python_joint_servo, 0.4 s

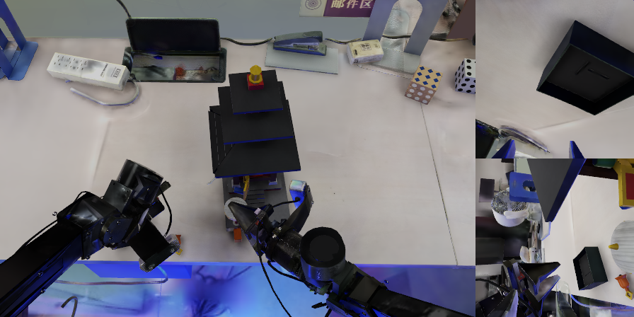R joints 50 80 31 37 1 83, 277 7 176, 66 72 -22, -6 -24 -97, 26. L joints -30 82 57 -42 -20 117, 310 197 110, 46 11 -88, -57 80 -20, 39. Camera 0 -2 862, 48 1 -88, -1 -100 -1
right.servo_j([0.874, 1.395, 0.546, 0.639, 0.024, 1.443])
right.gripper.move(0.026)
left.servo_j([-0.515, 1.423, 1.002, -0.740, -0.353, 2.040])
left.gripper.move(0.039)

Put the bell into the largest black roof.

right.servo_j([0.854, 1.378, 0.423, 0.843, -0.013, 1.484])
right.gripper.move(0.027)
left.servo_j([-0.678, 1.475, 0.964, -0.726, -0.377, 2.116])
left.gripper.move(0.038)
